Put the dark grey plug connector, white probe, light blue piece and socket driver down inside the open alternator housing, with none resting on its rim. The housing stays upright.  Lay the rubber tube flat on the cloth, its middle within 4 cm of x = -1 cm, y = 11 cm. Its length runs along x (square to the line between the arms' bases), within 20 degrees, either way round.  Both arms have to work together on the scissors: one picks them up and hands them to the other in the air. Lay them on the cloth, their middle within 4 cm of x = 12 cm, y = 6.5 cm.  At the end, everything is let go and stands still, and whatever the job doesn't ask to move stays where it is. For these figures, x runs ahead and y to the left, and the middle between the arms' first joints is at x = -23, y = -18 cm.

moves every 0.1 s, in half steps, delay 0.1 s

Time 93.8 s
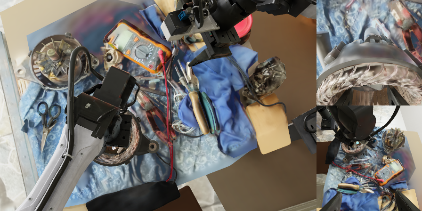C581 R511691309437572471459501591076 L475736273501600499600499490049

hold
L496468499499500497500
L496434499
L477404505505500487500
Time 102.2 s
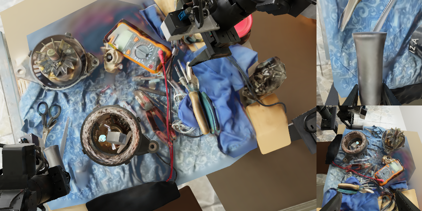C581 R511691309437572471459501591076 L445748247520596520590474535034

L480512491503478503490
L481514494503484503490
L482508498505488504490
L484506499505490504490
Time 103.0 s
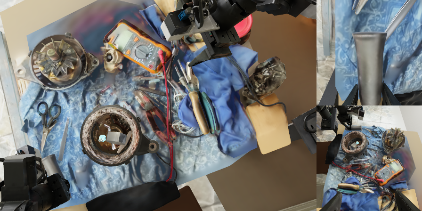C581 R511691309437572471459501591076 L444754243519596520588474540034

L484498503505490504490
L484496503502490505490
L484496503502490505490
L484496503502490505490
L484496503502490505490
L484496503502492505490
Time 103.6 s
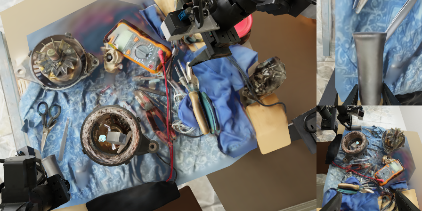C581 R511691309437572471459501591076 L443754244518596521587474541034

L489496502503494503490
L495496502
L501496503
L503498503
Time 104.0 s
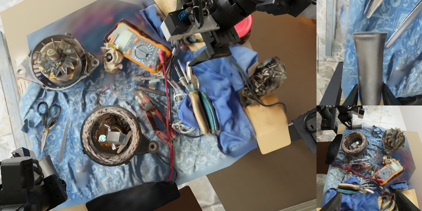C581 R511691309437572471459501591076 L442754244516596523586476544034

hold
hold
hold
hold
L502500501500502500522
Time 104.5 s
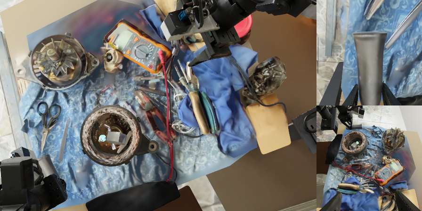C581 R511691309437572471459501591076 L442754244516596523586475544034

L502500501500502500522
L500500500500502500513
hold
hold
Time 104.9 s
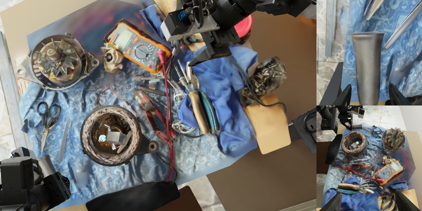C581 R511691309437572471459501591076 L442753244516596523586475544054

hold
L494466492
L491432484
L483390488
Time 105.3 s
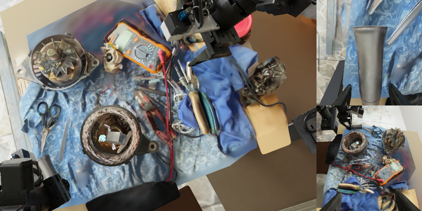C581 R511691309437572471459501591076 L441751239516597517586478545054

L480366504513502500500
L480370502513502500500
L483380500513504500500
L490422505511504499500
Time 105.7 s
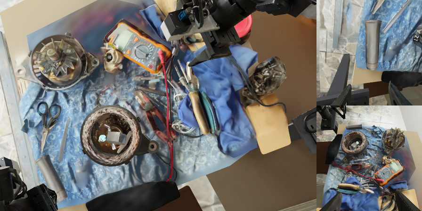C581 R511691309437572471459501591076 L438731236515597520586477546054

L494456511509504499500
L499480508
L500484506
L501484509
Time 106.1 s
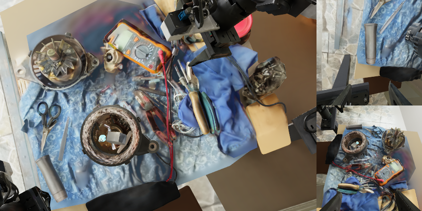C581 R511691309437572471459501591076 L437728236515596522587477544054

L501484509
L500488506
L501496504
hold
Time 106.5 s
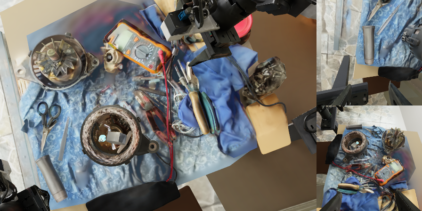C581 R511691309437572471459501591076 L437726237516596523587475544054

hold
hold
hold
hold
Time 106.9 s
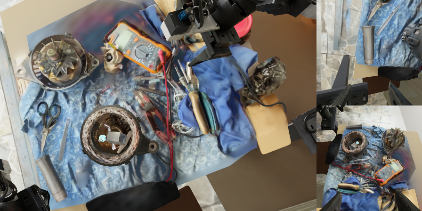C581 R511691309437572471459501591076 L437726237516596523586475544054

hold
hold
hold
hold
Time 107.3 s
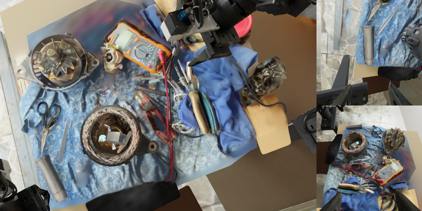C581 R511691309437572471459501591076 L437726237516596523586475544054

hold
hold
hold
hold
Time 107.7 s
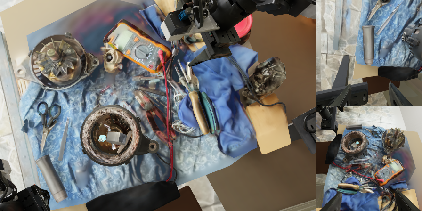C581 R511691309437572471459501591076 L437726237516596523586475544054

hold
hold
hold
hold
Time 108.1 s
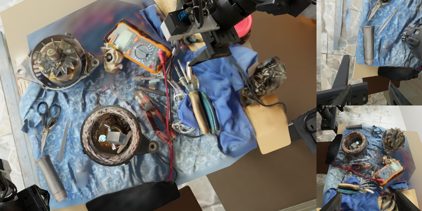C581 R511691309437572471459501591076 L437726237516596523586475544054

done
